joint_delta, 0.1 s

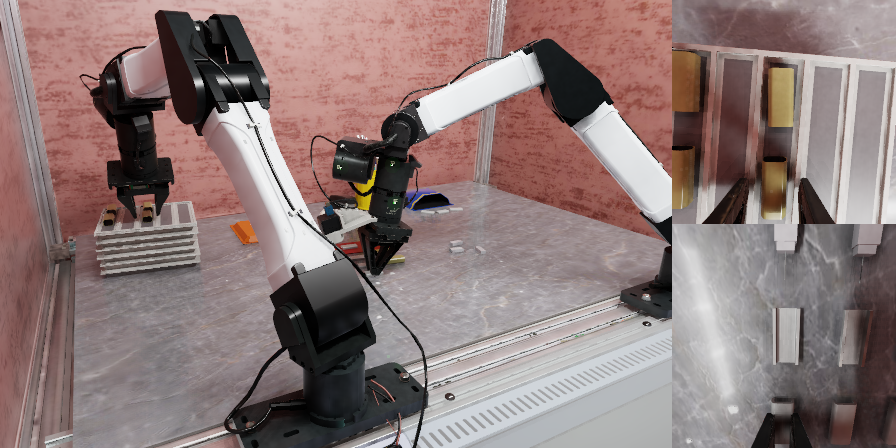R joints 50 134 107 -55 -6 -30, 294 80 16, 2 17 -99, 99 -15 0, 13. L joints 17 130 116 -53 8 18, 523 424 105, 41 -2 -91, -7 -100 -1, 37. Camera -370 485 360, 85 -42 -32, -44 -90 0

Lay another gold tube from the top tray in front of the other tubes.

R500500500500500500496 L500500500501500500501
